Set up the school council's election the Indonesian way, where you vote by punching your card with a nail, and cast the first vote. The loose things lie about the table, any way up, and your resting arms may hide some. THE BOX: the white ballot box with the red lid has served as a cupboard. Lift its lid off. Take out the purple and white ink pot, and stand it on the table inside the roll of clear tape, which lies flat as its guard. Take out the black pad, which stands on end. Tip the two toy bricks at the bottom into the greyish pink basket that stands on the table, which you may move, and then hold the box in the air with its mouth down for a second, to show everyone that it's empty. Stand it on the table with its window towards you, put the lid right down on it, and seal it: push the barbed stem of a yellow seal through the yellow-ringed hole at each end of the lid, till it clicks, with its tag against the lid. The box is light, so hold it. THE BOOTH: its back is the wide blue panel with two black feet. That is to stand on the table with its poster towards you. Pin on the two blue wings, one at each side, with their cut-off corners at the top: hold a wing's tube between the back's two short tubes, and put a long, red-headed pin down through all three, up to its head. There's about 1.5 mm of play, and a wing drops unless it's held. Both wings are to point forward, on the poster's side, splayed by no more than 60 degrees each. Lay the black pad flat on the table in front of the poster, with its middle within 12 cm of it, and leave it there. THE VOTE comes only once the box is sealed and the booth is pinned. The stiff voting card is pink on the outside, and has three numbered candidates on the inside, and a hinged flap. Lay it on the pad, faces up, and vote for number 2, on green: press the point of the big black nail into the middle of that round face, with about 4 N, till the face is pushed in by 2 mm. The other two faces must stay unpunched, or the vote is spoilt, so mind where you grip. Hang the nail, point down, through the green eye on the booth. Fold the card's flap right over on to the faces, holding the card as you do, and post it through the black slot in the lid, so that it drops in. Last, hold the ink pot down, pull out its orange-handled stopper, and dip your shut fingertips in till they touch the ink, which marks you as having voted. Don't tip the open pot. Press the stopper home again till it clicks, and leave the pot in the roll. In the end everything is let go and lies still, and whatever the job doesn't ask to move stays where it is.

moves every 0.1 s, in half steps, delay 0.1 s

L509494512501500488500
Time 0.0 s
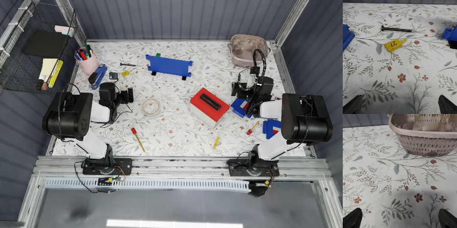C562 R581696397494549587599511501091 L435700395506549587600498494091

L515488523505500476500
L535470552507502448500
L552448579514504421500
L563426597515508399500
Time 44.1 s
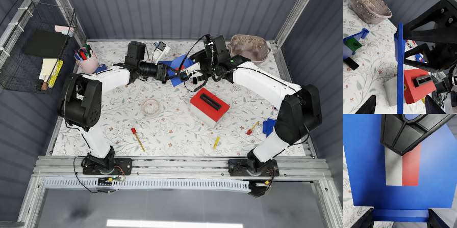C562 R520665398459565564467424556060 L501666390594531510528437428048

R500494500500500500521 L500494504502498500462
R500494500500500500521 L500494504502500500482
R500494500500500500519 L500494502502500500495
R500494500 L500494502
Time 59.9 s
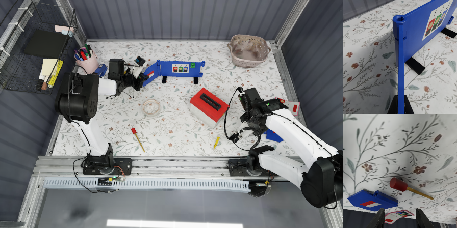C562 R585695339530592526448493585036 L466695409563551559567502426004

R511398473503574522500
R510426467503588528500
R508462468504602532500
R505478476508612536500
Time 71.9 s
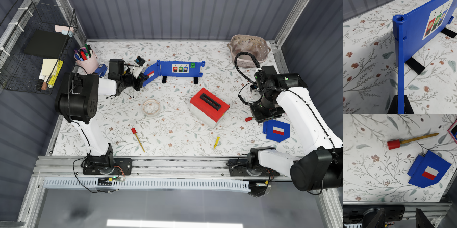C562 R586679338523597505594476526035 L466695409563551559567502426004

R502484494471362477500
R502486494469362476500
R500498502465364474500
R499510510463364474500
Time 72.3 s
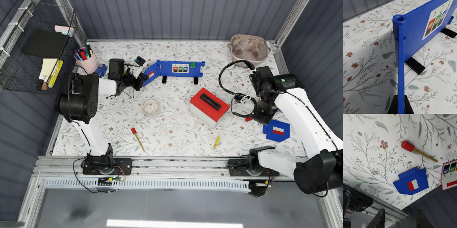C562 R585678338529595510554475580035 L466695409563551559567502426004

R495532528467378476500
R492546544471392479500
R487572563477408483500
R482590579483418487500
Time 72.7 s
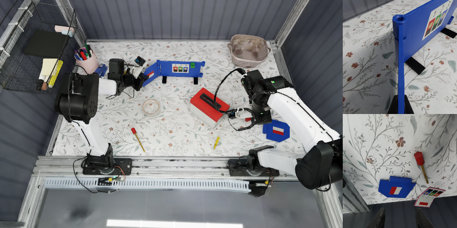C562 R585685341534593510499490599035 L466695409563551559567502426004

R484582571490436491500
R485560563498448494500
R488524547506466498500
R492504532506478500500
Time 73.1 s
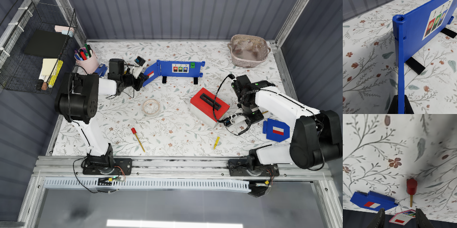C562 R584699348536593511470500595035 L466695409563551559567502426004

R495494518504488500500
R498494508500492500500
R498494504500494500500
R498494502498494500500
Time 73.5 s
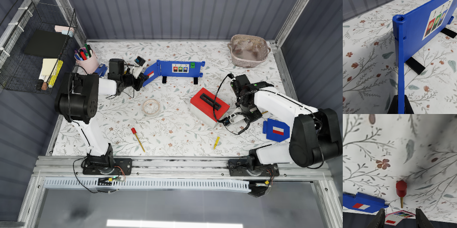C562 R583700351536592515465498594035 L466695409563551559567502426004

R500494500
R500492500
R500492500
R500492500
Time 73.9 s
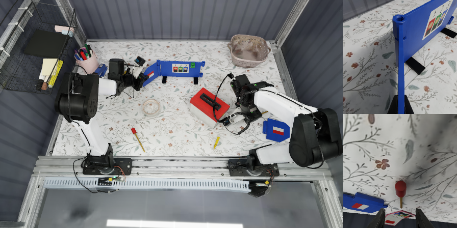C562 R583700351536592515465498594035 L466695409563551559567502426004

R500492500
R500492500
R500492500
R500492500
R500492500
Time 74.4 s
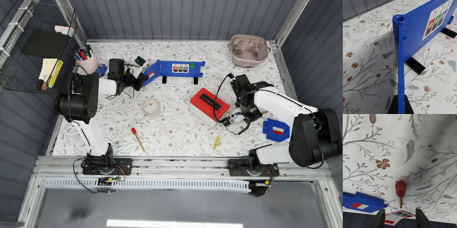C562 R583700351536592515464498593035 L466695409563551559567502426004

R500492500
R498492502
R498494502
R498496502
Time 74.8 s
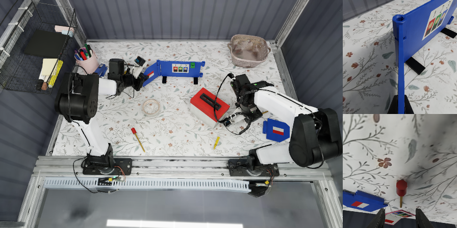C562 R583699351536592515463499593035 L466695409563551559567502426004

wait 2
R502508502
R506518504
R510532507
R514544507
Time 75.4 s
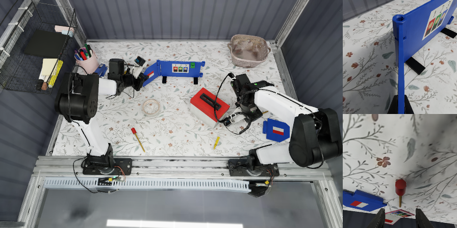C562 R584699352536592516462499593035 L466695409563551558567502426004

R514548503
R510544503
R504534506
R504530504
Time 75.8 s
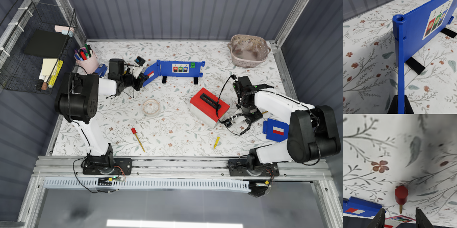C562 R586704352536592515463499593035 L466695409563551558567502426004

R504530502
R506532500
R506530498
R504530498
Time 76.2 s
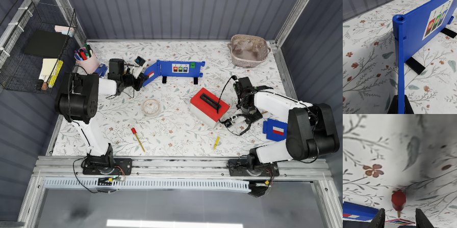C562 R587707353536592516462498593035 L466695409563551558567502426004

R504528498
R502524496
R502520494
R500518494
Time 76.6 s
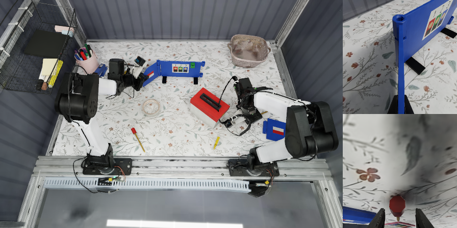C562 R587708354536592517462498593035 L466695409563551558567502426004

R502518492
R501518490
R501516490
R499516490
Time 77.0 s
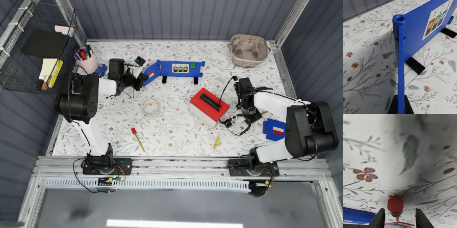C562 R587708355536592517462498592035 L466695409563551558567502426004

R499516490
R499516490
R499516490
R499516490
R499516490
R500514492
R500510496
R500504500
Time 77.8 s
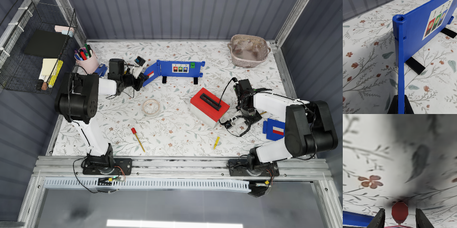C562 R587710353535592516462499592035 L466695409563551558567502426004

hold
hold
hold
R502502498500502500465
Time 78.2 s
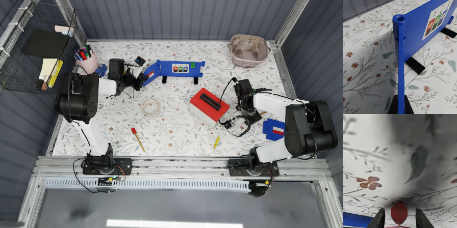C562 R587710353535592516462499592035 L466695409563551558567502426004

R502502498500502500465
R500490498500502500484
R500476498500502500484
R500450498500502500484
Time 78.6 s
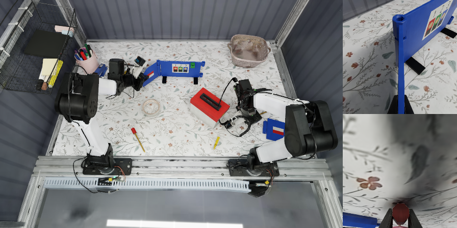C562 R587710353535592515462499593016 L466695409563551558567502426004

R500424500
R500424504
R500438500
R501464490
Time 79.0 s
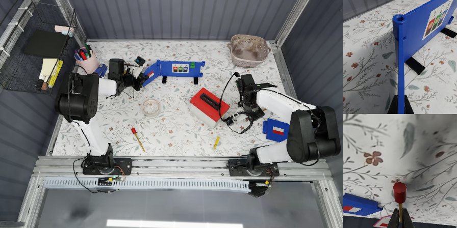C562 R587702354535592517462497593002 L466695409563551558567502426004

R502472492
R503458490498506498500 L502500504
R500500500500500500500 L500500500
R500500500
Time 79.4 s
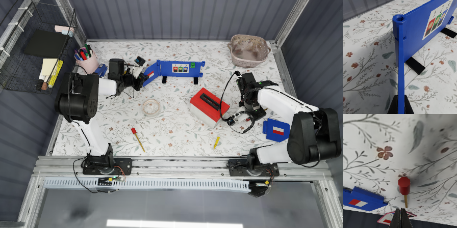C562 R588700352536593513462501593000 L466695409563551558567502426004

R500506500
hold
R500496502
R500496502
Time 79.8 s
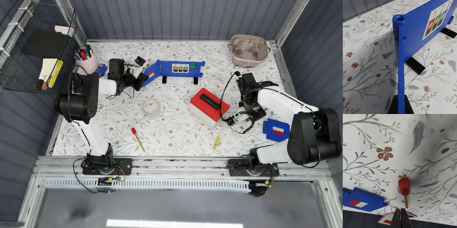C562 R588700352535592514463501593000 L466695409563551558567502426004

hold
R500498502500500500536
R500496502500500500536
R496504502502494500523
R492510504502490500500
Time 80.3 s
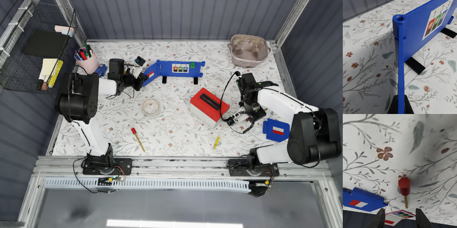C562 R588700352535592514463501593035 L466695409563551558567502426004

R492524506504486500500
R495528510506486500500
R495530514506484502500
R493518518506488502500
